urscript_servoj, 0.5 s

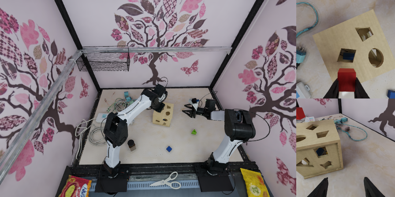R joints -8 105 48 15 -63 -36, 403 -209 117, 46 84 -30, 87 -49 -4, 58. L joints -39 111 104 -57 0 -1, 364 5 186, 33 -27 -90, -62 -78 1, 24. Camera -139 85 884, 65 -1 -76, -2 -100 -1
servoj([-0.1414, 1.8346, 0.8426, 0.2688, -1.0954, -0.6286]) # right
rq_move(97) # right
servoj([-0.6772, 1.9406, 1.8101, -0.9938, 0.0086, -0.0188]) # left
rq_move(190) # left

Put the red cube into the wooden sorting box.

servoj([-0.1651, 1.8650, 0.8032, 0.3487, -1.1758, -0.6558]) # right
rq_move(95) # right
servoj([-0.6610, 1.9859, 1.8180, -0.8896, 0.0538, 0.0753]) # left
rq_move(255) # left
